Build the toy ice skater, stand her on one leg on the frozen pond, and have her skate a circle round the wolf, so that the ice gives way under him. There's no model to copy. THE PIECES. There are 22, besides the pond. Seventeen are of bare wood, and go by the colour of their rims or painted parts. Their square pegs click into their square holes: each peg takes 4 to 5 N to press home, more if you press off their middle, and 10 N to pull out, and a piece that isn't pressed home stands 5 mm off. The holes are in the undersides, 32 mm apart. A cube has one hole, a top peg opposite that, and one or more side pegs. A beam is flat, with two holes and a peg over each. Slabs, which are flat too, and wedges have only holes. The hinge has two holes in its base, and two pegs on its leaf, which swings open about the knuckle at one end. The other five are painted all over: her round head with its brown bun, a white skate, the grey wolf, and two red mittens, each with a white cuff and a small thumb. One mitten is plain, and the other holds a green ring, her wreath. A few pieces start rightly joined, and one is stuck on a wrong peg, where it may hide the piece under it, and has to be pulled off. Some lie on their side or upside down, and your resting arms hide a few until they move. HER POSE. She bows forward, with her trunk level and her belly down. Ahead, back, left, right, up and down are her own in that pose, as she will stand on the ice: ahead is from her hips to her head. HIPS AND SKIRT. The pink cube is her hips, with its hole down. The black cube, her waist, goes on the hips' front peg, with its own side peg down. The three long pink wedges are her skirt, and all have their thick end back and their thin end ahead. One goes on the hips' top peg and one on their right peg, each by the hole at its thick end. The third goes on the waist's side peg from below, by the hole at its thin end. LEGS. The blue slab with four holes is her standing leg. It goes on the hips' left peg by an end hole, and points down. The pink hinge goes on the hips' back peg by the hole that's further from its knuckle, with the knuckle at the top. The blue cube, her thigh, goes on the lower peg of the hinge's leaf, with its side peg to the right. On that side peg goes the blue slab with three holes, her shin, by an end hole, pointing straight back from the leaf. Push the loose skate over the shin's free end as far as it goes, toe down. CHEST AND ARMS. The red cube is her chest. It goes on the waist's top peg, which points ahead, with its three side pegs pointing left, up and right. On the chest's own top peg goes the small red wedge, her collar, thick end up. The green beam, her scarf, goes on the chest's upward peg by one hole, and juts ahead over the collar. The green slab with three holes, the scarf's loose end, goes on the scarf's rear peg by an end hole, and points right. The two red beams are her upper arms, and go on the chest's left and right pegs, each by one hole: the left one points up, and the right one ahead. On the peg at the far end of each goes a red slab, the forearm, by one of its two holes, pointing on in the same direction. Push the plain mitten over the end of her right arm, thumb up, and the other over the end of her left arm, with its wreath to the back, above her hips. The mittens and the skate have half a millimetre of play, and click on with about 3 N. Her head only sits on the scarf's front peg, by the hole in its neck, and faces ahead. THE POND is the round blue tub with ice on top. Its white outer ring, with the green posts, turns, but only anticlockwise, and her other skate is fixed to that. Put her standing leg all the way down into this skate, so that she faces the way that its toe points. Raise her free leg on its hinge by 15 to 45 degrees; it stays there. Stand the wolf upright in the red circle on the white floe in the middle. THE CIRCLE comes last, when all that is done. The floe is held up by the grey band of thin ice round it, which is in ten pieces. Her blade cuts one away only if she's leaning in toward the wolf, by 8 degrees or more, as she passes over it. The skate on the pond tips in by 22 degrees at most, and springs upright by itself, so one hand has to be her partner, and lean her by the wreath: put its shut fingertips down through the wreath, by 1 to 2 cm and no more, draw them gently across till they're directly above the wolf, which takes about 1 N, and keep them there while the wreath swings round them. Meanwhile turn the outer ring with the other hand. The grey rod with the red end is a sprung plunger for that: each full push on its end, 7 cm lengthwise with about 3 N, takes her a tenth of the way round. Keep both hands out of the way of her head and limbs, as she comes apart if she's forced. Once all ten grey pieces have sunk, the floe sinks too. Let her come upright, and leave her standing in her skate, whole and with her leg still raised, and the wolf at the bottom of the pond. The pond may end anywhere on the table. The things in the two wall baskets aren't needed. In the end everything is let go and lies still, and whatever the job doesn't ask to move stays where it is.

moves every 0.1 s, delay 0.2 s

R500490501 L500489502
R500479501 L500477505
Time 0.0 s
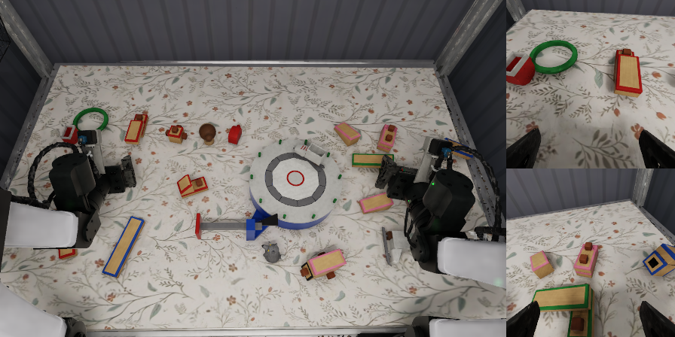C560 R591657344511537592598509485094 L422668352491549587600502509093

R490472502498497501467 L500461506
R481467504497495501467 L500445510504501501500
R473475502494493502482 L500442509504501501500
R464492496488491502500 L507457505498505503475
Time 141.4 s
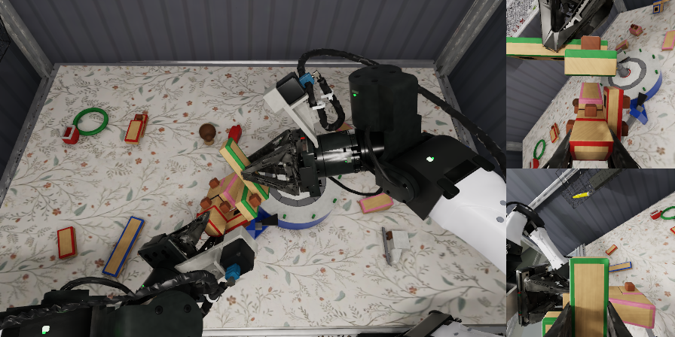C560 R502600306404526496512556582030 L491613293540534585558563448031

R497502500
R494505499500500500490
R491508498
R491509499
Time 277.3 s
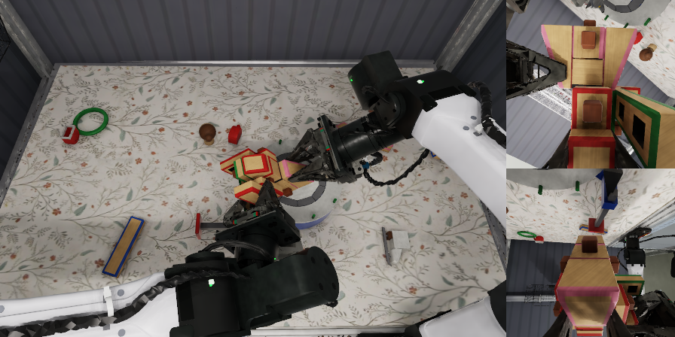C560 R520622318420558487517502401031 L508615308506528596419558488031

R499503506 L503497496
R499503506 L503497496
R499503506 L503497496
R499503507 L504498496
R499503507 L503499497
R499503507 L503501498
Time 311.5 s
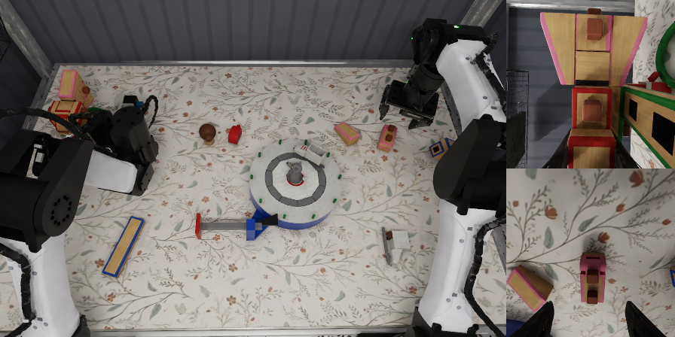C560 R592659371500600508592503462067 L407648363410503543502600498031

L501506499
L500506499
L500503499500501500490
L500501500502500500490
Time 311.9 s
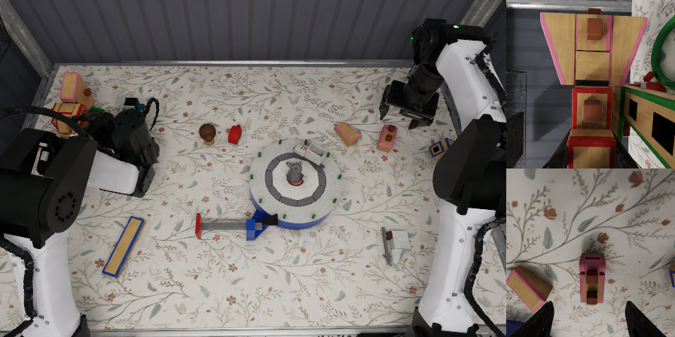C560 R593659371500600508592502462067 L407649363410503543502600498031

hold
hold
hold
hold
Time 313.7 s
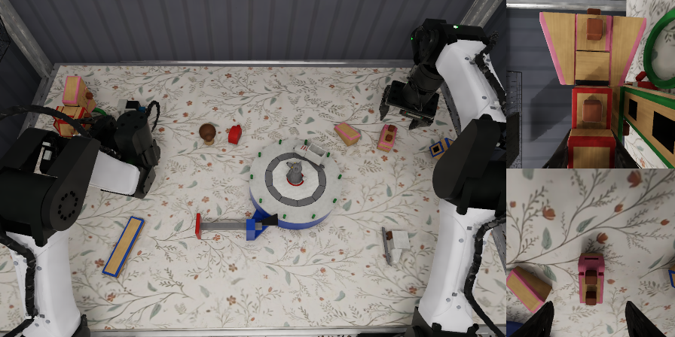C560 R593659371501600507592502461067 L407651363410504543503600497031

L500527497489502501490
L500527497489502501490
L500519498493501501490
L500510499497500501490
L500506500499500501490
L501501501501501501490
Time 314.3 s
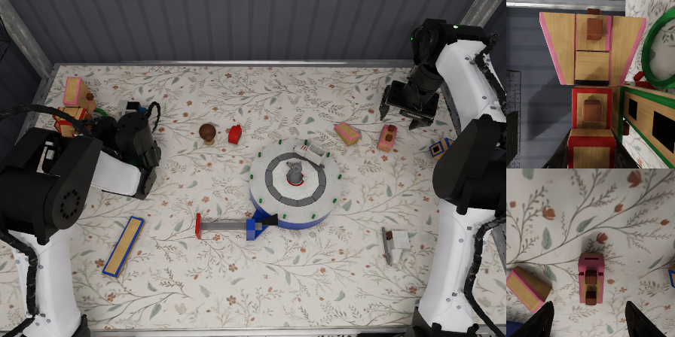C560 R593659371501600507592502461067 L407652363410503542503600499031

hold
hold
hold
L500502501
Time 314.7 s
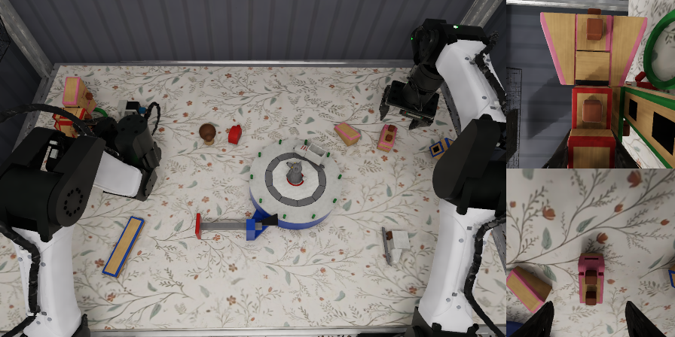C560 R593659371501600507592502461067 L407652363409502542502600500031

L500502501
L500502501
L501502501
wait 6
R500511499498500500500
R501522499496500500500
R501522499496500500500
R501525499496500500500
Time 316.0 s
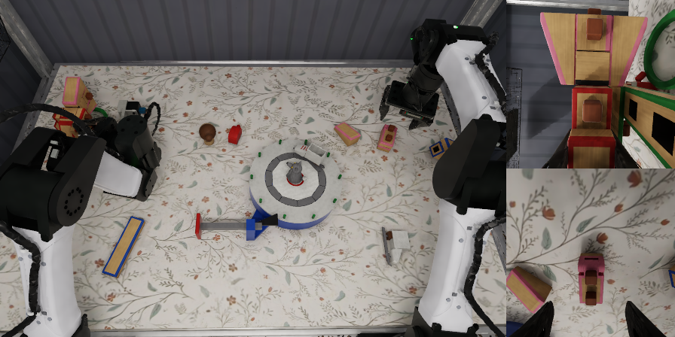C560 R593660371501600507592502461067 L407652363409502542502600500031

R501523499
R501522499498500500500
R501518499
R501515501498500500500
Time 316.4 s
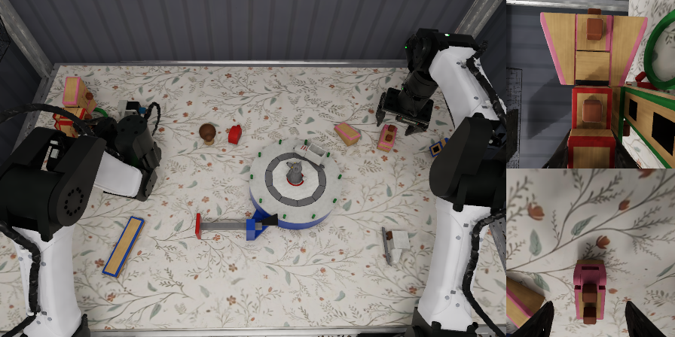C560 R593667371500600503592501461067 L407652363409502542502600500031

R500514500
R500515499
R500513500
R500512500499499500500
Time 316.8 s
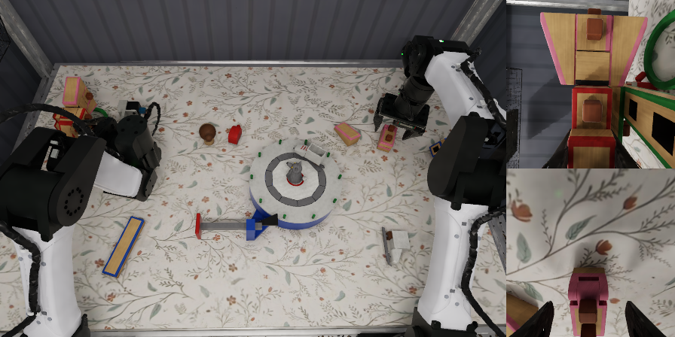C560 R593671371500600501592500461067 L407652363409502542502600500031

R500513499
R500512499
R500509499
R500507498
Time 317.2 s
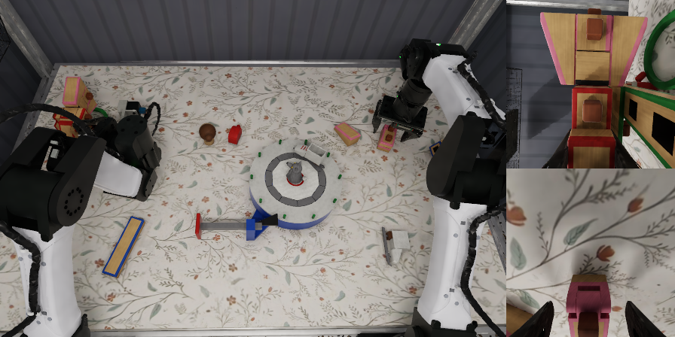C560 R593673371500600501592500461067 L407652363409502542502600500031

R500506498
R500506497
R500506497
R500506497
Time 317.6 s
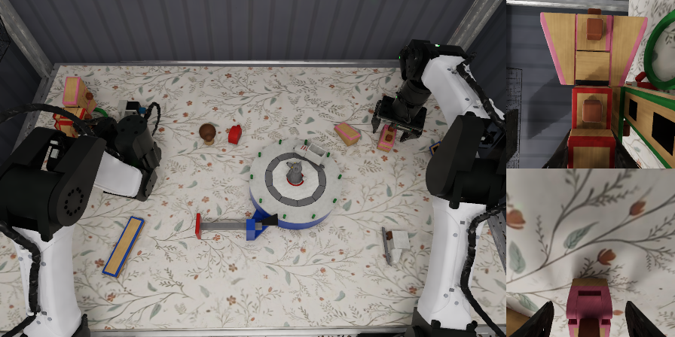C560 R593673372500600501592500461067 L407652363410502543502600500031

R500506497
R500506497
R500506497
R500506497
R500506497
R500506497
R500506497
R500504498
R500502499
hold
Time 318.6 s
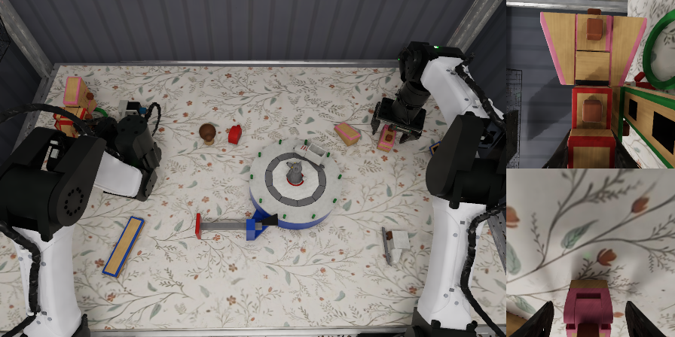C560 R593674371500600500592500461067 L407652363410502543502600500031

hold
R500501499499500500460
R500501499499500500460
R500501499499500500460
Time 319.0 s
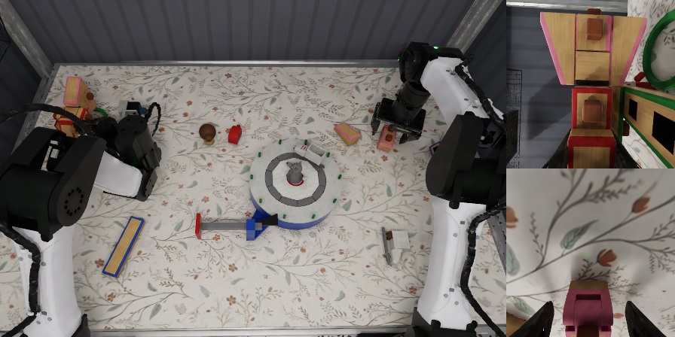C560 R593674371500600500592500461049 L407652363410502543502600500031

R500500500499500500470
R500500500500500500470
R500500500500500500470
R500488501502500500490 L499488500
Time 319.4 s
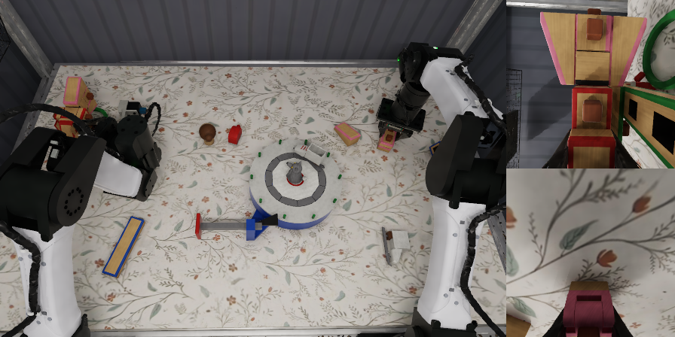C560 R593675371500600500592500461031 L407652363410502543502600500031

R500477500504500500490 L500476501
R497458500508496501490 L504457507497504500490
R493440500513493502490 L508439513496508500490
R487432499518487504490 L514433520496515499490
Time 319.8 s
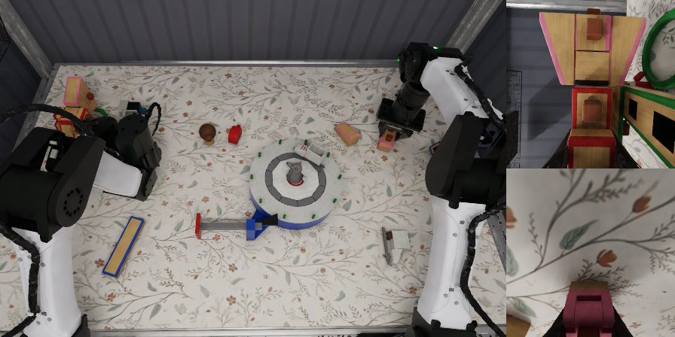C560 R593675371500600500592500461031 L407652363410504544501600495031

R482430499522482505490 L518434526497519497490
R478440499523478506490 L522441527497522495490
R476451500523476507490 L525447526496523494490
R475459500522474506490 L528450520496524493490
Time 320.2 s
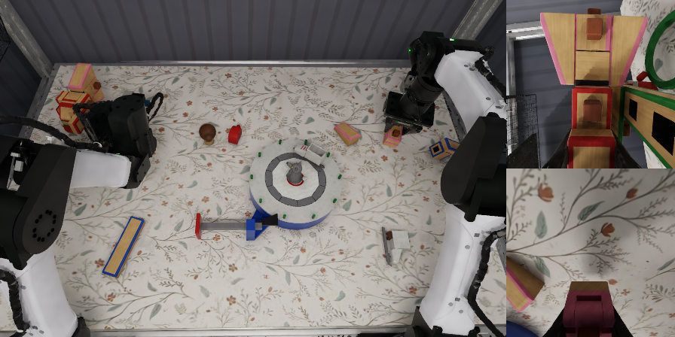C560 R591660366497599511596506473031 L411641370419512557500598480031

R473460499523474506490 L529449515497523491490
R476461503522477505490 L525449510501519491490
R478463506520482504490 L519448506505513492490
R481467509518485503490 L515450505508509493490
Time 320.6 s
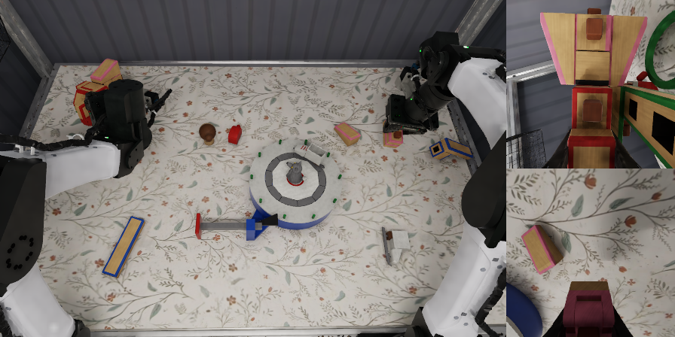C560 R586655362488597521599513495031 L419640373435529570500592462031

R482472507516487503490 L512449504509507494490
R482473504515488503490 L511446504511506494490
R482471504515489503490 L511442505512506494490
R484470506514491503490 L508443505513504495490
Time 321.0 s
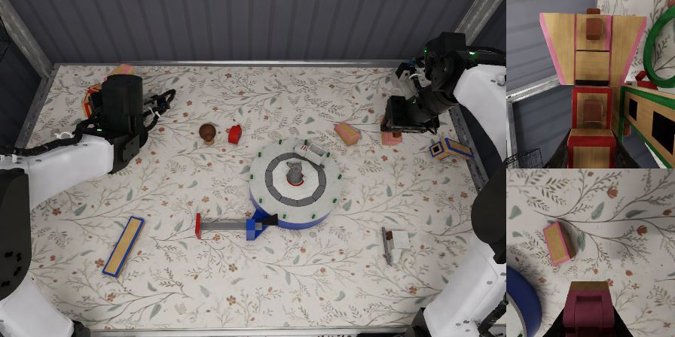C560 R584653362484595527599515506031 L423641373443539573500589453031

R485471508512493502490 L506444506515502496490
R487474508511495502490 L503445506516500497490
R488476506509495502490 L502445506517500498490
R489476506509496502490 L502445506517499498490
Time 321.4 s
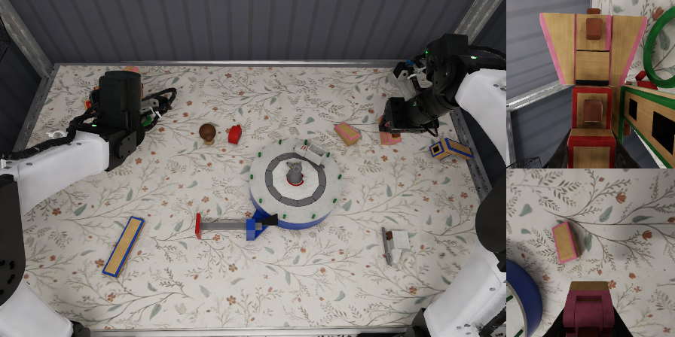C560 R582652362483594530598515511031 L424640372447542574501587450031

R490476505509496502490 L502445506517499498490
R490476506509497503490 L501445506517499498490
R490476505509497503490 L501445506517499498490
R490477505509497503490 L501445506517499498490
